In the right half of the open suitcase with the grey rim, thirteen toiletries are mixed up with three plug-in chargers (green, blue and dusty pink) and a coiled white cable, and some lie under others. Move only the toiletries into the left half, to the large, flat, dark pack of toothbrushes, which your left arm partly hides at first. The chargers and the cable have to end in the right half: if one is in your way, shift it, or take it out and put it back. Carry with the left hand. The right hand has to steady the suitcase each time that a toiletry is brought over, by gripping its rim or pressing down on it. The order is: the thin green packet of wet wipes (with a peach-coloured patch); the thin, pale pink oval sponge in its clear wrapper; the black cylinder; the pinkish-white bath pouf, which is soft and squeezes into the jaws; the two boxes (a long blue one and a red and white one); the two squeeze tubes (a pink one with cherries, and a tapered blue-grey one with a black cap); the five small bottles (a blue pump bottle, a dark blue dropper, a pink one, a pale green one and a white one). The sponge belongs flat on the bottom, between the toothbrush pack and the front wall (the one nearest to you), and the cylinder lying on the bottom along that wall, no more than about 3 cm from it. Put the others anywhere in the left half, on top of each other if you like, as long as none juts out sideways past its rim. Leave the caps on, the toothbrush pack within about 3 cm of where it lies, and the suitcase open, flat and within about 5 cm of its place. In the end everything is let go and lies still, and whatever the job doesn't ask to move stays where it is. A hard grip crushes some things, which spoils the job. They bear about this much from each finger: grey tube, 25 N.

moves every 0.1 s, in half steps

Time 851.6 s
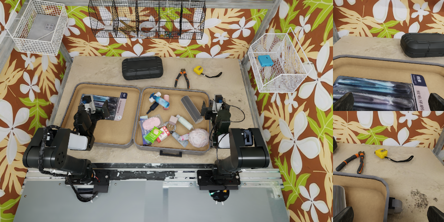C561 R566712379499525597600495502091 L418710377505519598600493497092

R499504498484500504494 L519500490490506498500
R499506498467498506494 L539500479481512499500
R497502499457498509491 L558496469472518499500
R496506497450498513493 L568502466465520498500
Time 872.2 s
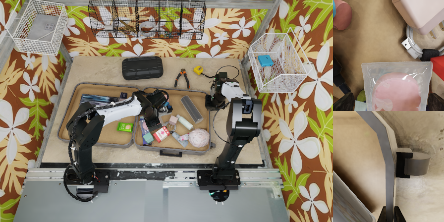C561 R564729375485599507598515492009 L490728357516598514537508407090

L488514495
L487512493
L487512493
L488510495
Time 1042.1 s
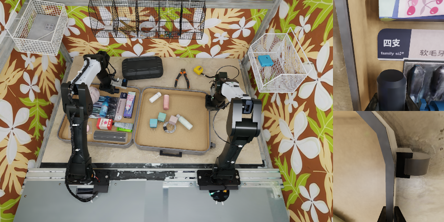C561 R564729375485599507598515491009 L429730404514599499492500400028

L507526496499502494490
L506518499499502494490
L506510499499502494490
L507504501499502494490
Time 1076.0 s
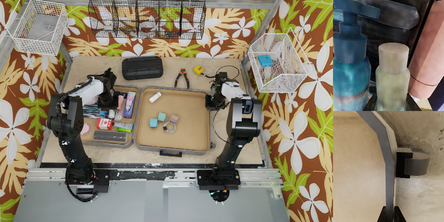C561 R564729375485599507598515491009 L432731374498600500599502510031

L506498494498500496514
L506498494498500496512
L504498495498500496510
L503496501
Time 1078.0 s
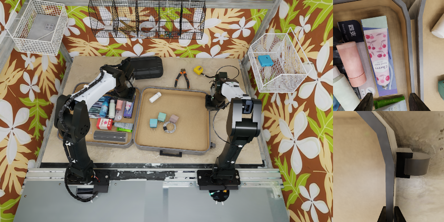C561 R564729375485599507598515491009 L458714381510599514596494474045

L588500546521542493505
L588500546523542492505
L589504548523542492500
L591508547525542491500
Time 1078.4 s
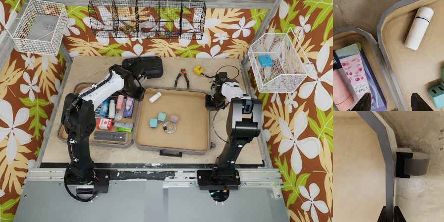C561 R564729375485599507598515491009 L468715385515597519590494457049

L568506538520530494500
L563508537520528494500
L558506537520526494500
L561506538519526492500
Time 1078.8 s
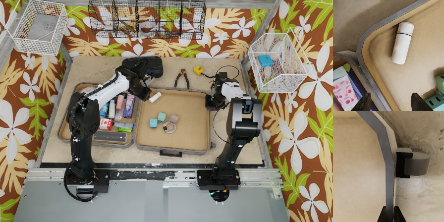C561 R564729375485599507598515491009 L477717389521595524583496444049

L551506532515522494500
L546504527515520494505
L543504525513518495505
L543504525513516495500
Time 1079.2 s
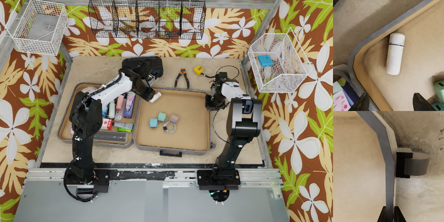C561 R564729375485599507598515491009 L481718391523594526579497439054

L543506525513516495500
L540506524512514496500
L537504523512514496500
L537504523511514494500
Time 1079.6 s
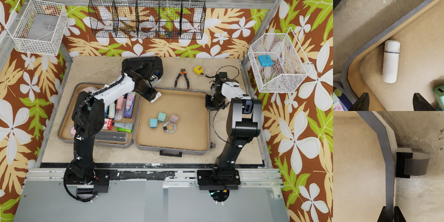C561 R564729375485599507598515491009 L485719392525593527575499434054

L534504521511514494500
L531502520509510495500
L527500517509508495500
L525500516507506496500
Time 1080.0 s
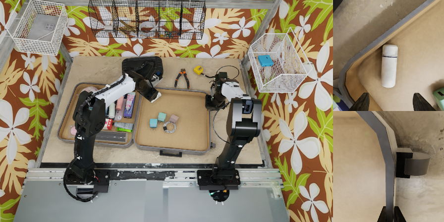C561 R564729375485599507598515491009 L486719393527592528574499433054

L522500516507506496500
L521500514507506496500
L521500514507506496500
L517500511505506497500
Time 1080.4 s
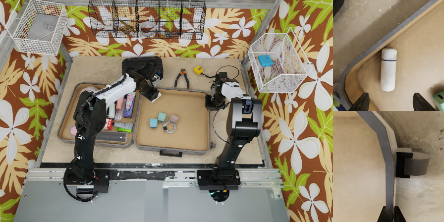C561 R564729375485599507598515491009 L488720394528592529573500431054

L511500508
L505498504
hold
hold
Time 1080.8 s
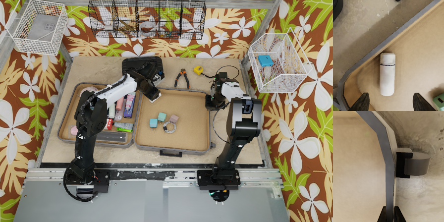C561 R564729375485599507598515491009 L489720394529591530572500430054

hold
L504516512
L510532522500502500500
L512550523
L508556519
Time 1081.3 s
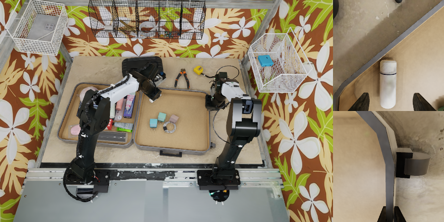C561 R564729375485599507598515491009 L491725397529591529571500429054

L505548513
L501528511
L500524509
L501524506
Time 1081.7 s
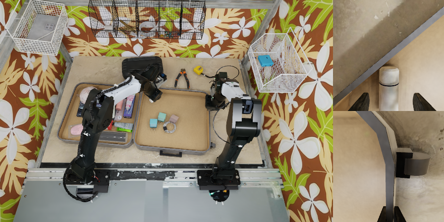C561 R564729375485599507598515491009 L492729399530591530571500429054

L497530504
L496534500
L495532498
L495532498
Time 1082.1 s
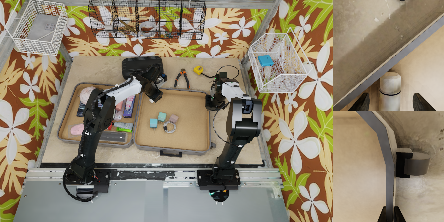C561 R564729375485599507598515491009 L493731400530590531571500429054

L494536497
L492534493495500503500
L491528491495500503500
L491522491
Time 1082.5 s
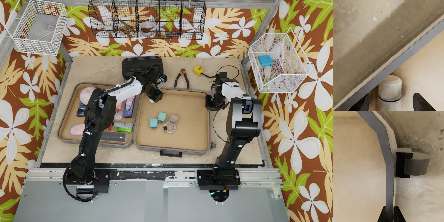C561 R564729375485599507598515491009 L493733400531590531570500429054

L489520492
L489520492
L490518494
L493512495
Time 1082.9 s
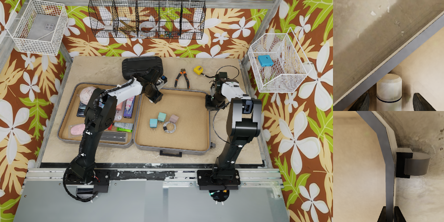C561 R564729375485599507598515491009 L493735399530591529570500429054

L496506497
hold
hold
hold
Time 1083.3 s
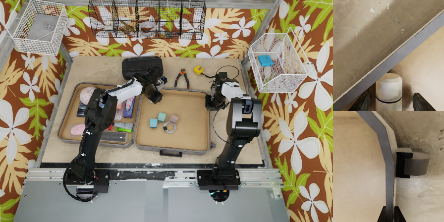C561 R564729375485599507598515491009 L493735399530591529570500429054

L498500501500500500460
L500500500500500500460
L500500500500500500465
L500500500500500500474
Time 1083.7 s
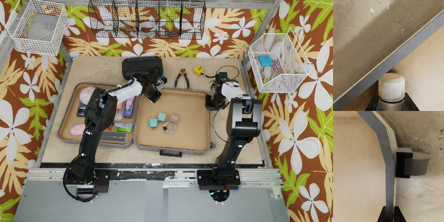C561 R564729375485599507598515491009 L493736399530591529570500429027

L500500500500500500474
L500500500500500500474
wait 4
L500478496
L497454490
L494430485
L491404480
L475386479502494499490
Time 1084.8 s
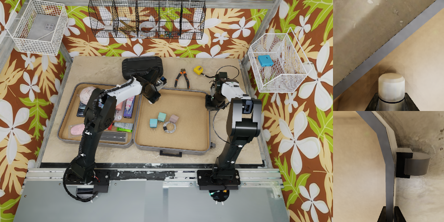C561 R564729375485599507598515491009 L491734396527593526570499429027

L466372482504490495490
L447380485508484494490
L432402482505480493490
L412434479502476495490
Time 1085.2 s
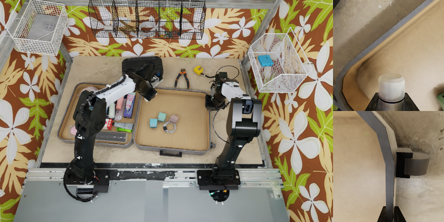C561 R564729375485599507598515491009 L484722393528592528573499432027

L409450483500474496490
L414456483502476495490
L422450485506476494490
L423450487510476493490
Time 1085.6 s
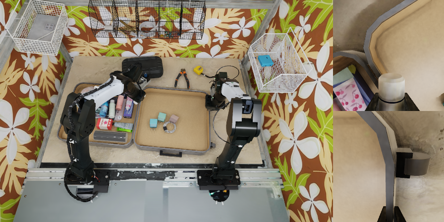C561 R564729375485599507598515491009 L471722389524594526580497440027

L425450490511476492490
L422454494512476493490
L423460496512476493490
L422462494512476493490
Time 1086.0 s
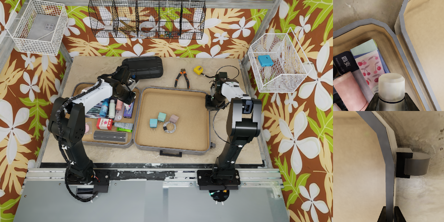C561 R564729375485599507598515491009 L458721385521593529586497449027

L421464492511476494490
L424464493513476495490
L424466493513478495490
L425468490512478496490
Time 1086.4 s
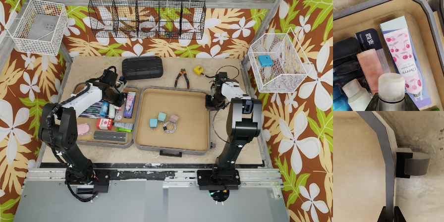C561 R564729375485599507598515491009 L445721382518593532591497459027

L423468491512478496490
L423468491512478498490
L425470490512478498490
L425472490513480500490
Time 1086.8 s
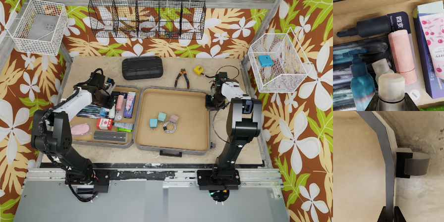C561 R564729375485599507598515491009 L430721379513593534596497472027

L423472491512480501490
L422474490513482502490
L422474490513482502490
L421478488511482503490
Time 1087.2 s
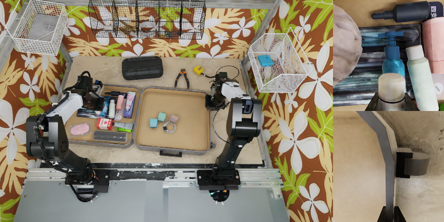C561 R564729375485599507598515491009 L417722376508593536599498484027

L422480490511482503490
L448478496511490503490
L468496499511494503490
L481506503513498502490
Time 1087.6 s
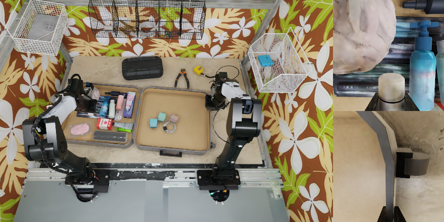C561 R564729375485599507598515491009 L409724373504593536600499491027

L480514504511498503490
L484512508513498502490
L489506517513500502490
L495508516510500502490
